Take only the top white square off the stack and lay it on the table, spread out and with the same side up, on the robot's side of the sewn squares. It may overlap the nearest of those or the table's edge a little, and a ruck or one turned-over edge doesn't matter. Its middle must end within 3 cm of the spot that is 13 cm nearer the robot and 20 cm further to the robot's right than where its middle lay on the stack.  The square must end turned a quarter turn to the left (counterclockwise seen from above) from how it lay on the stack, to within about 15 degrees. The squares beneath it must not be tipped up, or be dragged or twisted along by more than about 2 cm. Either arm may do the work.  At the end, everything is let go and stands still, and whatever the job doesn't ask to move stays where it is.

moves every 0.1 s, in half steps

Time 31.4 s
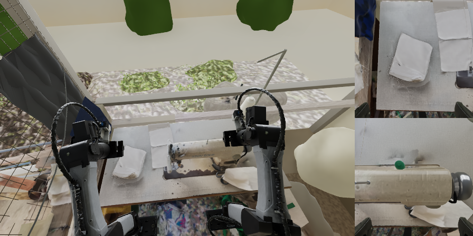C551 R561647339496588547599499510093 L425647324493586550599500512093

L506522511496502499495
L513542524492504501495
L523584546484508500485
L530610569482510501487
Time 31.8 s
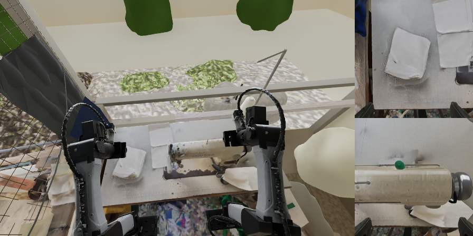C551 R561647339496588547599499510093 L428656326497590543600500508080

L528628581480512501480
L526630587481512503486
L522622582483510504480
L523618576483512504486
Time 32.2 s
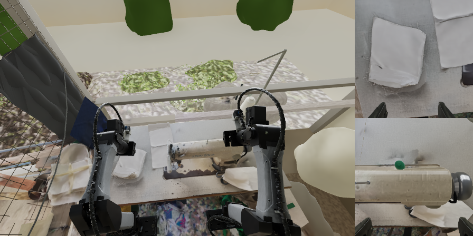C551 R561647339496588547599499510093 L433679336500596526600500499054

L521612566481512503479
L518610557481514503486
L514608544479516503487
L513606534477518503493
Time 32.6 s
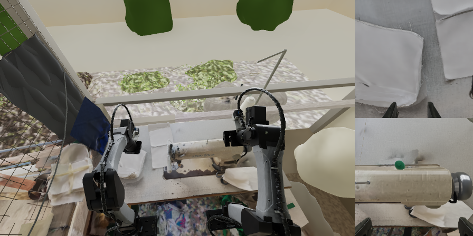C551 R561647339496588547599499510093 L436697344502599513600499493033

L509590524477518503500
L508576517479516503500
L506546515488514502500
L504526515494512501500
